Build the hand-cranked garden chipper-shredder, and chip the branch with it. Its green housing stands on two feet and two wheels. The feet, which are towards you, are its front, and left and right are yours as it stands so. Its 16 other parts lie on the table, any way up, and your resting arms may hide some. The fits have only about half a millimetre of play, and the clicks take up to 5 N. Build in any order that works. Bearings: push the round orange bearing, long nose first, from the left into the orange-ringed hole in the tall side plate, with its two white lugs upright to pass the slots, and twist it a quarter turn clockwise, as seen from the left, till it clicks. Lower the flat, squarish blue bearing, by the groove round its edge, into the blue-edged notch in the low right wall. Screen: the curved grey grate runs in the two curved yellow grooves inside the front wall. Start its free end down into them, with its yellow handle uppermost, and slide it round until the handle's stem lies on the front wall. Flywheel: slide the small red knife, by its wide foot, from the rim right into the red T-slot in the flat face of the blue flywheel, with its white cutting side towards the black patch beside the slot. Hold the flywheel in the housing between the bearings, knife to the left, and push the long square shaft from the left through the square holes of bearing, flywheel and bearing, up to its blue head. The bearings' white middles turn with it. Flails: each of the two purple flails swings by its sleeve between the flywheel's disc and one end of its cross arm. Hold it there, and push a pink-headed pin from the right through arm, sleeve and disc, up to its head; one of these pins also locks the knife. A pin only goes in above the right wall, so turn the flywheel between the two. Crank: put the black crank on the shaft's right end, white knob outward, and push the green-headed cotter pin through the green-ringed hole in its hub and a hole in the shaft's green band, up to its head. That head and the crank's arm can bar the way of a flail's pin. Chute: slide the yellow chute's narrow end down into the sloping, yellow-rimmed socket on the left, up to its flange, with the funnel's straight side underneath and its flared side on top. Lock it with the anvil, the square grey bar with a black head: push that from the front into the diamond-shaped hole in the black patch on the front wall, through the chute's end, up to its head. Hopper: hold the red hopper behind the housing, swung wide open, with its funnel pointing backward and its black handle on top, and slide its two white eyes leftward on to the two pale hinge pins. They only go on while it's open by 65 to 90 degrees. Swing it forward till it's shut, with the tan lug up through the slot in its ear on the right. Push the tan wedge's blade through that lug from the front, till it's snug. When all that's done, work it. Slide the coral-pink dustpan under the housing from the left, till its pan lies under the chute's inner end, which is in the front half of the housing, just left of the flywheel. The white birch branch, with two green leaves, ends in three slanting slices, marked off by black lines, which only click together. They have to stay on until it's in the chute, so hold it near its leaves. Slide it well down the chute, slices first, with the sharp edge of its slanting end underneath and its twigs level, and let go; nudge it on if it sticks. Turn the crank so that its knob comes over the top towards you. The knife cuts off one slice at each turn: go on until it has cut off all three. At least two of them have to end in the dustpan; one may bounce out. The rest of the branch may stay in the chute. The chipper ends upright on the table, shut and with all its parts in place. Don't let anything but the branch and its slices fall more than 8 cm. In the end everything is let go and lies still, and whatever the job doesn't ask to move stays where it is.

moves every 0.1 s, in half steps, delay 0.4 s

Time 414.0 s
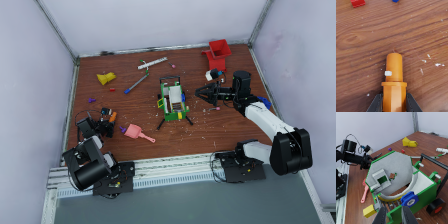C563 R531685369406525524532532589016 L425734358516563576596508473024

R491518527479552466500 L548444502509548513490
R495520528477554466500 L556450505511550513490
R497522530477556466505 L565452510513550515490
R499524532477556466505 L567452516517550516490
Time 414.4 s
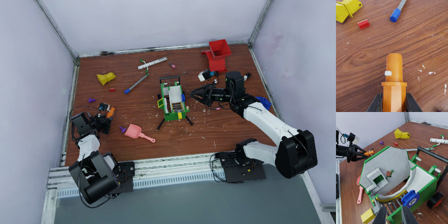C563 R526687369414539533546532583016 L425721360521561577591517462024

R501528530477556464500 L570456520519548516490
R503526528479556464500 L570458522519546516490
R504526526481556464500 L574464525519546516490
R508526525481556464500 L574466529519544516490
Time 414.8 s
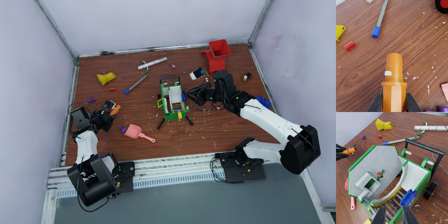C563 R521688370429555544566530568020 L434715362535560572577525442024

R510530525481554464500 L574470531521542516490
R514532525483554464500 L573470535524540518490
R516534522485550467505 L573470539526538518490
R518532518487544469505 L573470541526538520490
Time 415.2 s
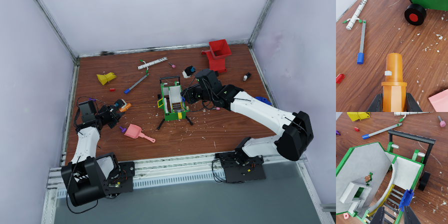C563 R518691373447569550582525552020 L446712363547559566560533427024

R521526514490538473500 L572472543526536518490
R521520512492532477500 L573474541526536518490
R519518510494526479500 L563478536525528514490
R517518510494522481500 L555478533521520512490
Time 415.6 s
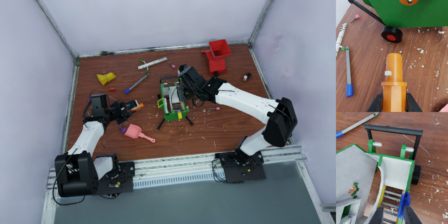C563 R516697377473582551595513529025 L462711366560559554534542416024

R515518509497518484500 L549478531518508506490
R515518509499514488500 L549478531514502503490
R513518511501510490500 L532480529512496499490
R511516513503508492500 L513480529510492499490
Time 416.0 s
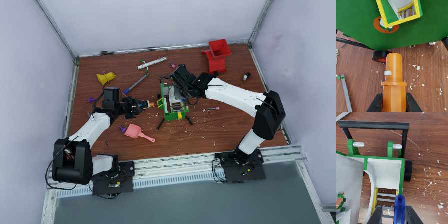C563 R517700379486586549598506517025 L474710368565560545513550414024

R509514513503506492500 L499478530508490497490
R507510511505506494500 L498480526508492497490
R507506509505506494500 L498480524506492497490
R507504509505506494500 L498480522506494497490
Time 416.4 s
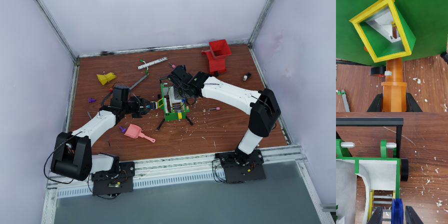C563 R518702380490587548599504514025 L481710369566561544508553415024

R507516515505504494500 L498484518506494497490
R506526519503504494500 L499490512
R504532520502504496500 L499496506
R509528517503504494500
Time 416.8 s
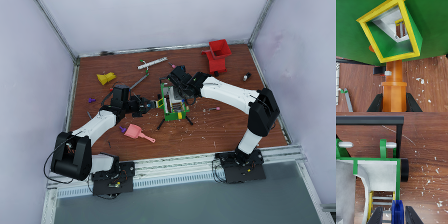C563 R517703380491587548599503513025 L480709370565560547510554416024

R507524515
R507520515
R507524517
R509526517
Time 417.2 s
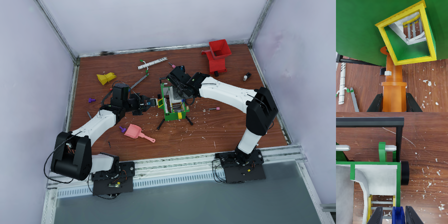C563 R517706382492587549599503512025 L480707372565558549512556418024

R509528517
R509522513
R507516509
R508512505
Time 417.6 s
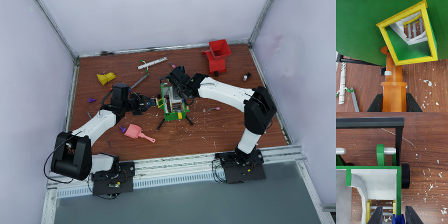C563 R517708383492587549599503511025 L480707372565558549512556418024

R508512505
R510512503
R510512503501500494475
R510510503501500494475
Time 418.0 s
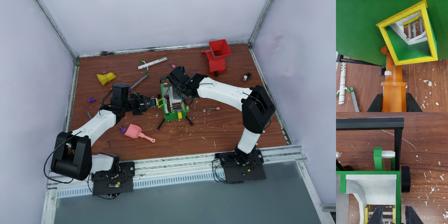C563 R517709384492586550599503511025 L480707372565558549512556418024

R500506500498498500487
R500506500498498500488
R500506500498498500488
R500506500
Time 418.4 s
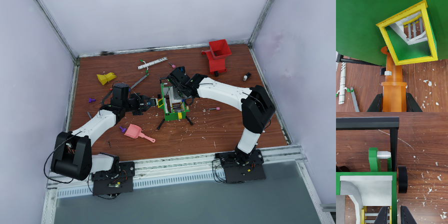C563 R518709385494586550599501510013 L480707372565558549512556418024

R500506500
R500506500
R500506500
R500506500
R500506500
R500506500
R500506500
R500506500
R500506500
R500506500
R500506500
R500506500
R500506500
R500506500
R500506500 L500502500504500502490
R500506500 L502500500510500503490
R500506500 L502500500514498505490
R500506500 L502496502516498503490
R500506500 L504486504516498501490
R500506500 L503478508516498499490
R500506500 L503478508512500499490
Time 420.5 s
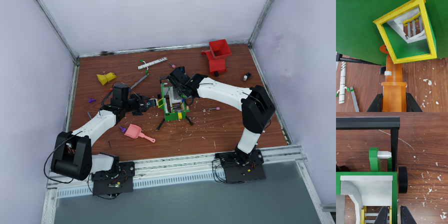C563 R518710385494586550599501511013 L480709371564559550512556418024

R500506500 L503480506510500499490
R500506500 L504482504508500499490
R500506500 L504484504508500499490
R500506500 L502488502
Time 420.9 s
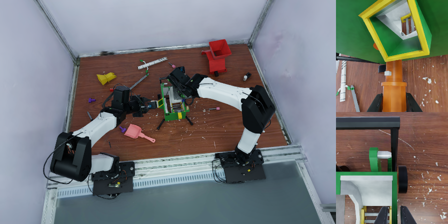C563 R518710385494586550599501511013 L480709372563558552511559420024

R500506500 L500496502
R500506500
R500506500
R500506500
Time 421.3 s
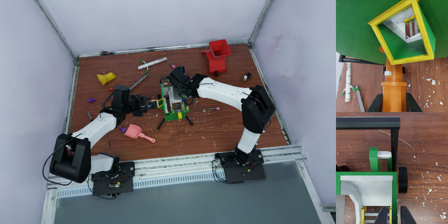C563 R518710385494586550599501511013 L480707372563556554511562422024

R500506500 L500504498
R500506500
R500506500
R500506500
R500506500
R500506500
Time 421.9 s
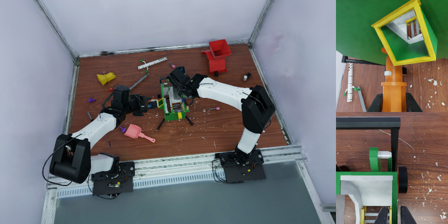C563 R518710385493586550599501511013 L480707372563556554511562423024

R500506500
R500506500 L500500500500502498490
R500506500 L502500498
R500506500 L504500498
R500506500 L506498499
R500506500 L506498499
R500506500 L508498499
R500506500 L506498501
R500506500 L506500501
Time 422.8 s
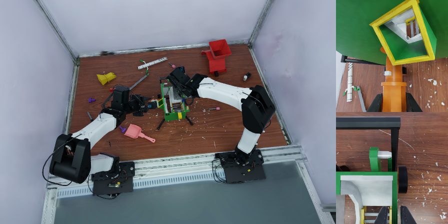C563 R518710385493586550599501511013 L480707372563555554511563423024

R500506500
R500506500
R500506500
R500506500
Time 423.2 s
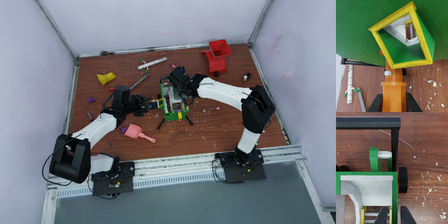C563 R518710385493586550599501511013 L481707372564555554511563423024

R500506500
R500506500
R500506500
R500506500
R500506500
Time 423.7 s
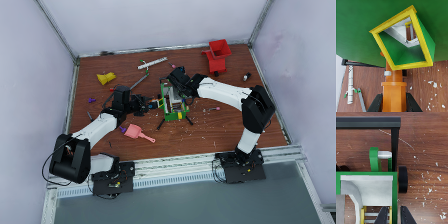C563 R518710385493586550599501512013 L482707372564555554511563423024

R500506500
R500506500
R500506500
R500506500
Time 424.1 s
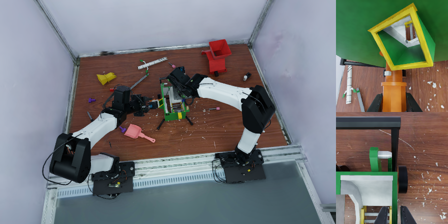C563 R518710385493586550599501512013 L482707372564555554511562422024

R500506500 L500498502498500500490
R500506500
R500506500
R500506500 L500496502
R500506500 L500494502
R500506500 L500496500
R500506500
R500506500
R500506500
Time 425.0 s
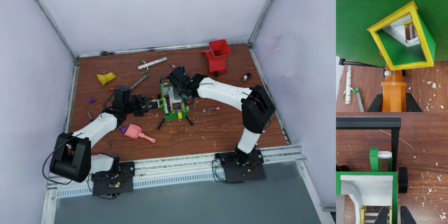C563 R518710385493586550599501512013 L482707372564555554511562422024

R500506500
R500506500
R500506500
R500506500
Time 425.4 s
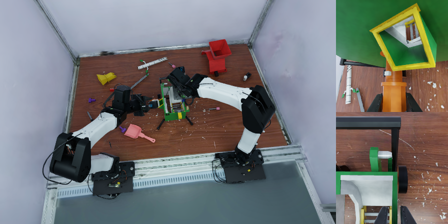C563 R518710385493586550599501512013 L482707372564556553511561422024

R500506500
R500506500
R500506500
R500506500
R500506500
R500506500 L502498500
R500506500 L502496502502498502490
R500506500 L504496502
R500506500 L506498503
R500506500 L504500502
R500506500 L502500504
R500506500 L504500504
R500506500 L506500505
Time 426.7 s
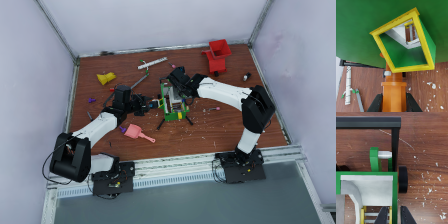C563 R518710385493586550599501512013 L482707372564556553511561422024

R500506500 L504500504
R500506500 L504500504
R500506500 L502500504
R500506500 L502500504
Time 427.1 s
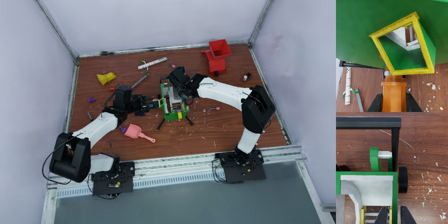C563 R518710385493586550599501512013 L483707372563556553512561422024

R500506500 L502500504
R500506500 L502500504
R500506500
R500506500
R500506500
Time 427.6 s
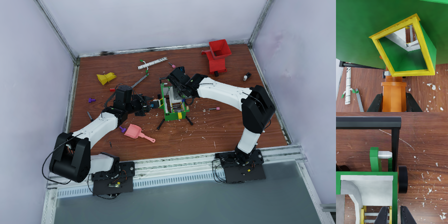C563 R518710385493586550599501512013 L483707372563556554512561422024

R500506500
R500506500
R500506500
R500506500
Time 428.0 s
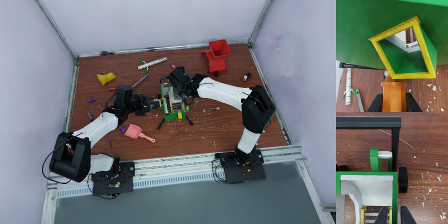C563 R518710385493586550599501512013 L483707372563556554511562422024

R500506500 L508500503
R500506500 L518500504
R500506500 L526498504
R500506500 L524498504
R500506500 L518498504
R500506500 L516498503498500498490
R500506500 L516496501
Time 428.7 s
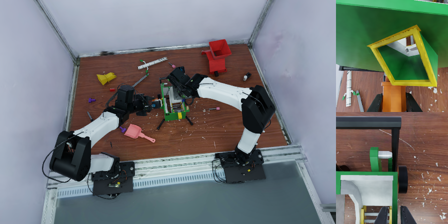C563 R518710385493586550599501512013 L485707372563556554511562422024

R500506500 L514496501
R500506500 L514494499500502496490
R500506500 L516492499
R500506500 L514492499
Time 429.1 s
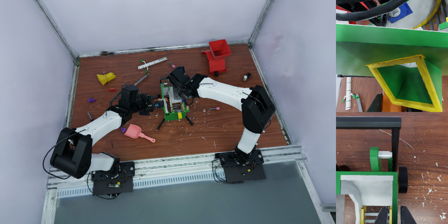C563 R518710385493586550599501512013 L488707373563557553510562422024

R500506500 L512492499
R500506500 L510492499
R500506500 L508492499
R500506500 L508492499
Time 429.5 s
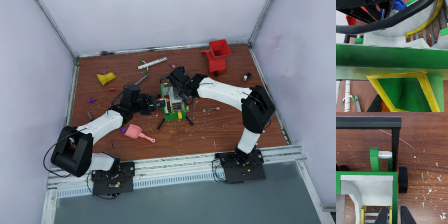C563 R518710385493586550599501512013 L490707373563557553511562422024

R500506500 L508492499
R500506500 L508492499
R500506500 L506492499
R500506500 L506492499
R500506500 L506492499
R500506500 L506492499
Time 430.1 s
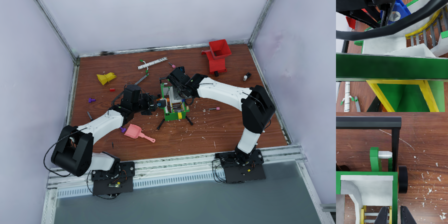C563 R518710385493586550599501512013 L490707373563557553511561422024

R500506500 L506492499
R500506500 L506492499
R500506500 L506492499
R500506500 L506492499
R500506500 L504492498
R500506500 L504492498
R500506500 L504492498
R500506500 L504494500
R500506500 L502496500
R500506500 L500498500500500500490
R500506500 L502498500500500500514
R500506500 L500498500500500500514
R500506500 L500498500500500498513
R500506500 L494506499
R500506500 L494506499
R500506500 L494506499
R500506500 L494506499
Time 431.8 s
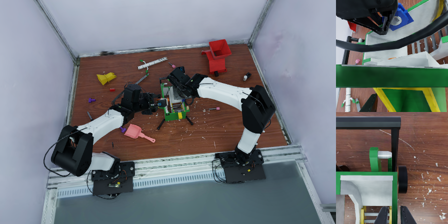C563 R518710385493586550599501512013 L491706373564556553511562422037

R500506500 L494506499
R500506500 L494506499
R500506500 L494506499
R500506500 L496506500
R500506500 L496506500
R500506500 L496506500
R500506500 L496506500
R500506500 L496506500
R500506500 L496506500
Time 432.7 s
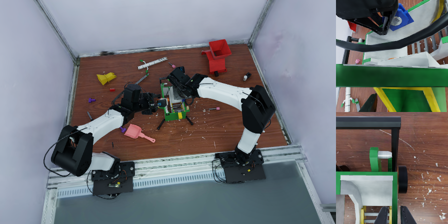C563 R518710385493586550599501512013 L491706373564556553511561422037

R500506500 L496506500
R500506500 L496506500
R500506500 L496506500
R500506500 L479492486
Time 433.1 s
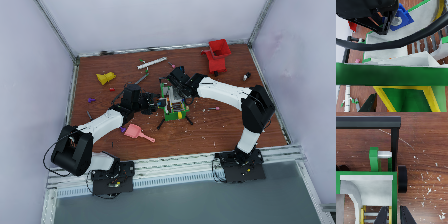C563 R518710385493586550599501512013 L491706373564555553512562422037

R500506500 L464478475
R500506500 L461476470496500502500
R500506500 L465490471488500503500
R500506500 L474514472472502499500
R500506500 L478522476460504494500
R500506500 L478516482451502488500
R500506500 L481510486447502481500
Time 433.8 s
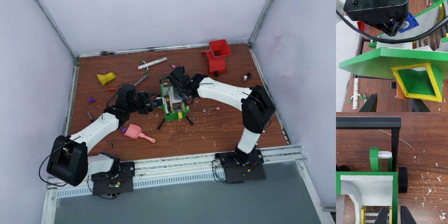C563 R518710385493586550599501512013 L487699371566551556515564425037

R500506500 L485518485442504479500
R500506500 L486526483438504476500
R500506500 L488526483436504474500
R500506500 L489522483438504474500
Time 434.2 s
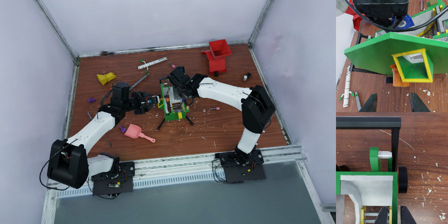C563 R518710385493586550599501512013 L483698370569554548519551416037

R500506500 L491520485438504472500
R500506500 L493518487438504472500
R500506500 L493518489438504472500
R500506500 L495518489438504472500
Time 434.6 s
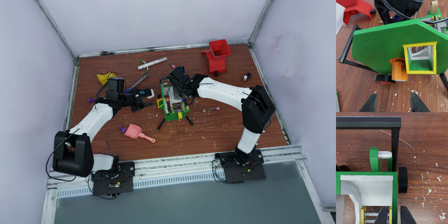C563 R518710385493586550599501512013 L481700371576554534524526406037

R500506500 L497516488438504470495
R500506500 L499516488436504470495
R500506500 L501514488437504468500
R500506500 L501512488437504468500
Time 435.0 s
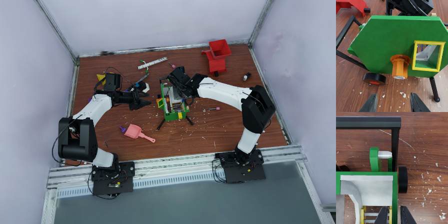C563 R518710385493586550599501512013 L479702373584550521525499403037

R500506500 L505510486437502468500
R500506500 L507508485437502468500
R500506500 L514504483437502468500
R500506500 L518502484435502468500
